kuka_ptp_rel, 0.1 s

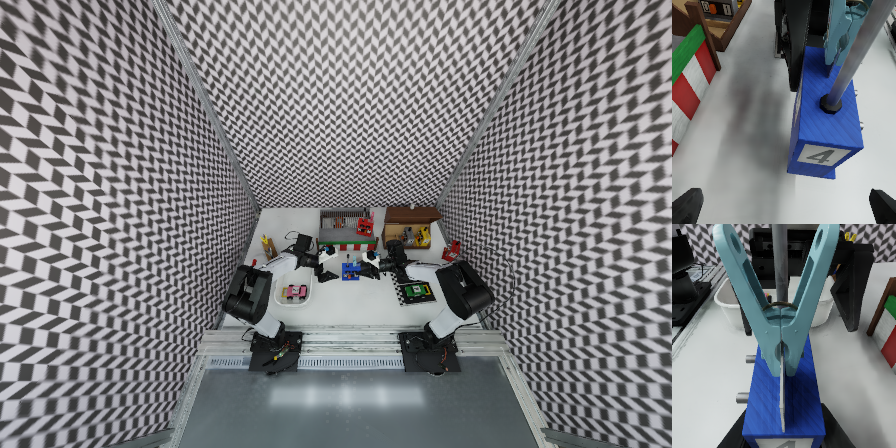R joints 22 96 39 19 -62 -35, 265 -32 116, -1 96 -29, 100 1 -2, 34. L joints -18 92 49 -16 53 48, 282 75 111, 5 -86 -51, -99 -11 9, 105. Camera -112 59 896, 63 1 -77, 0 -100 -1

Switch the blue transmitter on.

R: GRIP(0.0)
L: PTP_REL {A1 0.03, A2 -0.27, A3 -0.29, A4 0.26, A5 -0.05, A6 -0.15}
L: GRIP(105.4)
